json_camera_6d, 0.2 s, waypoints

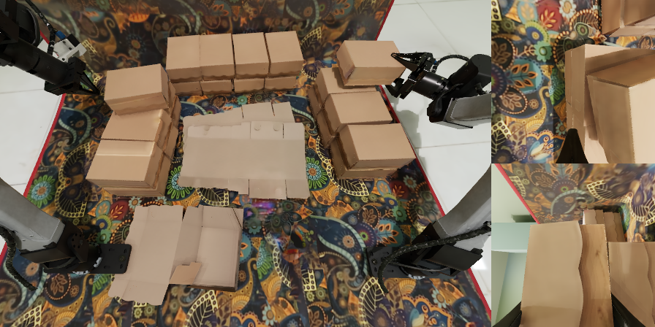R 409 -278 630, -79 -55 28, 0 45 89, 65. L -412 -197 600, 31 17 93, 95 -14 -29, 0. Camera 617, -1 -45 -89
{"right": {"position": [0.409, -0.278, 0.630], "rotation": [0.616, -0.700, 0.361, -0.005, 0.455, 0.891], "gripper": 0.065}, "left": {"position": [-0.412, -0.197, 0.600], "rotation": [-0.085, -0.975, 0.207, 0.946, -0.145, -0.291], "gripper": 0.000}}

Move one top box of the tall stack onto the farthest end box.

{"right": {"position": [0.408, -0.275, 0.646], "rotation": [0.611, -0.693, 0.383, -0.016, 0.472, 0.881], "gripper": 0.062}, "left": {"position": [-0.412, -0.197, 0.600], "rotation": [-0.085, -0.975, 0.207, 0.946, -0.144, -0.290], "gripper": 0.000}}
